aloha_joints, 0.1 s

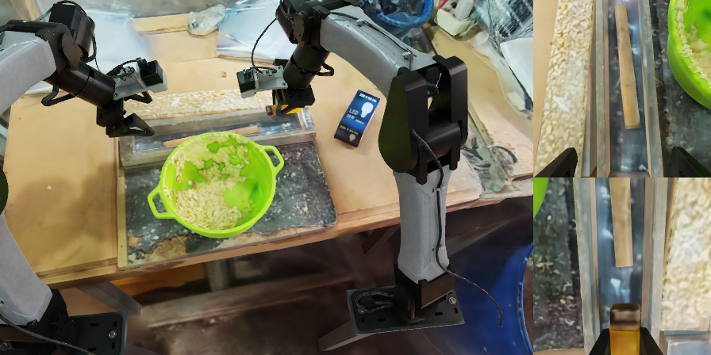R joints 20 125 112 -69 -14 -76, 415 -111 106, 4 28 -96, 99 10 8, 22. L joints -9 109 90 -57 35 75, 388 158 135, 9 -58 -81, -100 -7 -6, 76. Camera -95 0 736, 47 -9 -88, -10 -99 5
[-0.154, 1.911, 1.567, -0.997, 0.608, 1.303, 0.83, 0.357, 2.175, 1.954, -1.198, -0.236, -1.319, 0.24]

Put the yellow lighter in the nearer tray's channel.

[-0.030, 2.208, 1.880, -1.109, 0.813, 1.496, 0.83, 0.363, 2.213, 1.931, -1.130, -0.238, -1.305, 0.09]
